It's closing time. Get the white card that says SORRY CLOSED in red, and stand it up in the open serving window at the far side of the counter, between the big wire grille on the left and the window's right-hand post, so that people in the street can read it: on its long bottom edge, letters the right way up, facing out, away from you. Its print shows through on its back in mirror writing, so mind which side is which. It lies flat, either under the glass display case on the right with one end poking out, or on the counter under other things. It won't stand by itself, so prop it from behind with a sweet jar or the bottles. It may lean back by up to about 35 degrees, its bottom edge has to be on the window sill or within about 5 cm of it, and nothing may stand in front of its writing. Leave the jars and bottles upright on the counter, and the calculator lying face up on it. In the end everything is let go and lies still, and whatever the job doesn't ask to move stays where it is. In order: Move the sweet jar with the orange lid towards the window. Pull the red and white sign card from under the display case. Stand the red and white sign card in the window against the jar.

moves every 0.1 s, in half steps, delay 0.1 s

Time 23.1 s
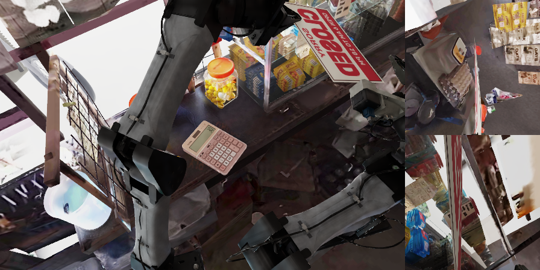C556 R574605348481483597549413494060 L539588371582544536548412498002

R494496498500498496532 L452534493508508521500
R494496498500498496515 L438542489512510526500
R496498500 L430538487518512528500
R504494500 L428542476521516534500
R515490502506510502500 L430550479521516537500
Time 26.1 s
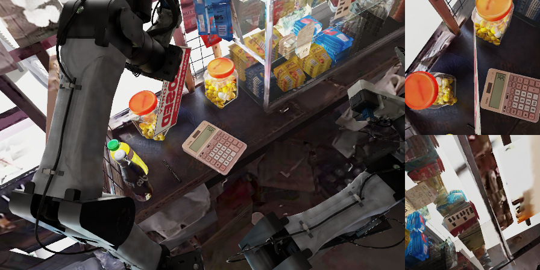C556 R573604347479483596547412495093 L468601361507581558591518463002

R502504501 L423478551520508536500
L425488554518508540500
L427500556513508539500
L433528557505508541500
L442544565500508540500
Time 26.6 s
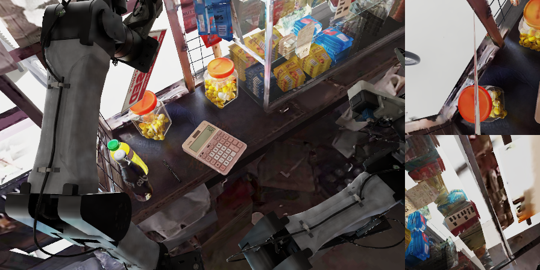C556 R573605348479483596547412495093 L454596372494571570583543464002

L451554566497508538500
L463572566493508538500
L474586564488508537500
L479592563486508536500
L484576547487506527500
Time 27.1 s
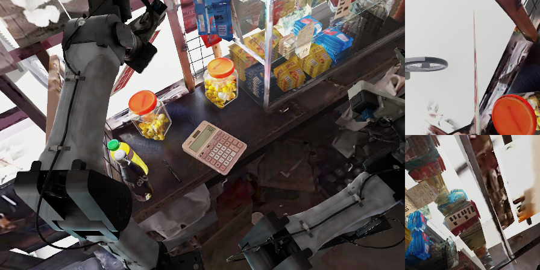C556 R573605348479483596547412495093 L448604384483566573569561461002

L490578541486506526500
L497580543487506525500
L501594550484508525500
L505588541482508522500
L503592537481508519500
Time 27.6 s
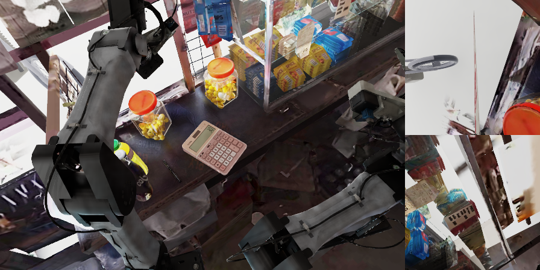C556 R573605348479483596547412495093 L446617392476567570556568453002

L500590538482510517500
L500600540478510517500
L501592532479510515500
L497592534476510511500
L493584533477510507500
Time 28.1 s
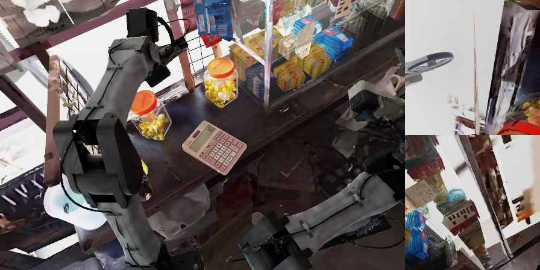C556 R573605348479483596547412494093 L446633397474573563546567442002

L491584537475510503500
L493568533480510502500
L490550531483508497500
L490542527482506491500
L495542527483506489500
